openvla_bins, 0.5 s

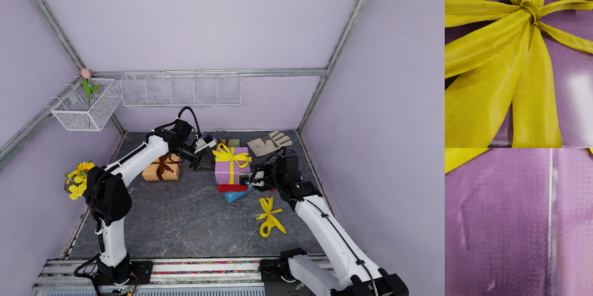R 117 96 691, -52 -10 85, 0 -99 -12, 43. L -38 71 702, 86 46 22, -1 45 -89, 45. Camera 791, -1 -64 -77

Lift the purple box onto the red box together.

128 132 132 128 128 128 123 128 132 132 129 128 128 132
